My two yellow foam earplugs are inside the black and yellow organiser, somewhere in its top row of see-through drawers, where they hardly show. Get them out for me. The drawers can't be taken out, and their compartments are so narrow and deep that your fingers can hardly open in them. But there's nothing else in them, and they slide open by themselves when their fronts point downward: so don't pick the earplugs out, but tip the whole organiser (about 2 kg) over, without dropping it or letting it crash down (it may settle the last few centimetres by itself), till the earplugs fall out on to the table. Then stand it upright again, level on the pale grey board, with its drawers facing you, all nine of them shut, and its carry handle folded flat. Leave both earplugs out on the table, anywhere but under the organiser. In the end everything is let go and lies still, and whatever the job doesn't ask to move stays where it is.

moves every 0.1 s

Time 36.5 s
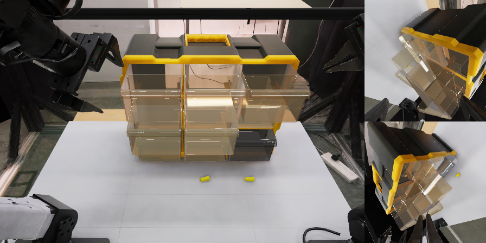C538 R563554356462573557546568443003 L466565358539578549541438566093

R480491467519466482500 L519482472528531519500
R480505470519464480500 L513493470528533519500
R480516473520463478500 L508505470528534519500
R481532481526464475500 L502520477532534523500
R480540488532464473500 L500527484537534524500
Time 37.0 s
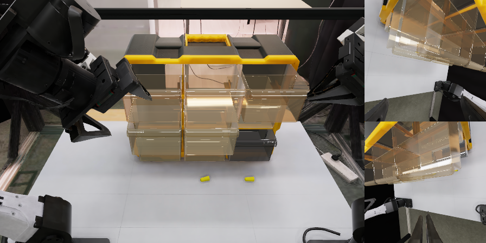C538 R550561340450574546582557499003 L476569339551574544579439511093

R484543502541472473500 L507526499545528526500
R486540513548479475500 L516519512552523525500
R493526524552490480500 L530503521557514523500
R499511530554498484500 L540491524559507523500
R504494531549505490500 L544483522555501521500
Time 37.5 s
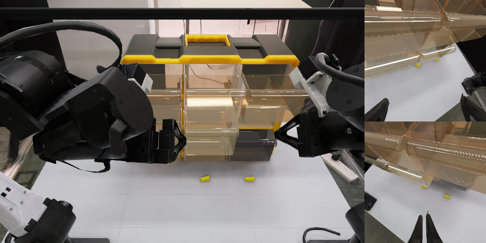C538 R541578340452560564587521544003 L489579337551560562586468461093

R507485528543509493500 L541480518550498519500
R508483531530511497500 L520478525536494513500
R508486535518511498500 L502480533524491510500
R510491540510512496500 L491480543515487506500
R508497540506510494500 L490485547511486505500
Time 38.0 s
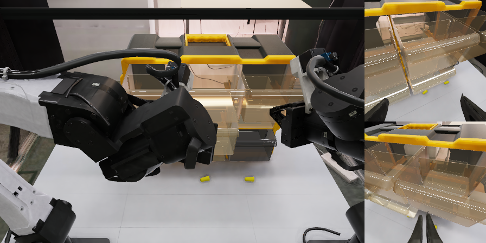C538 R542573354465534588594506535003 L502577348537539584592494462093

R503503541503508492500 L491490550509486506500
R500506542501507492500 L491494551507486508500
R499506545501508492500 L492496553505485509500
R498506546500508493500 L493496554504485508500
R497506544499508495500 L495492553503485506500
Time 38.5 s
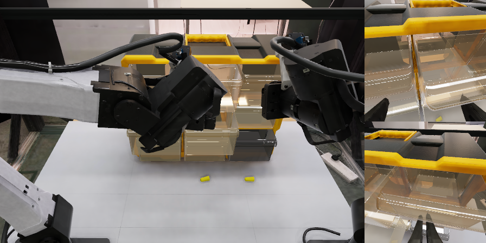C538 R543574373483533593598501518003 L501579370516537591599498483093

R497504542499507496500 L497486550503486504500
R497497534500505499500 L497484540504489503500
R497490528501504501500 L498484532504491502500
R497485521502502503500 L497483523504495501500
R497484519502501504500 L498483519504497501500
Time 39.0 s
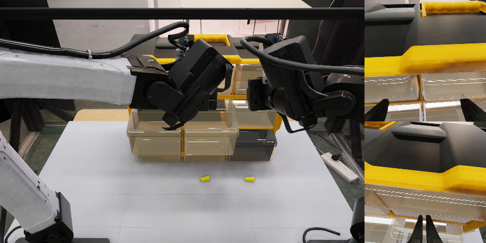C538 R543579384492537592599495510003 L501579384504538592600501495093

R497485513502499504500 L498483512504498501500
R497485508502499504500 L498483507504498501500
R497485506503499504500 L498483505504495501500
R498485506503500505500 L498483505504491501500
R498485506503500505500 L498482505504491500500
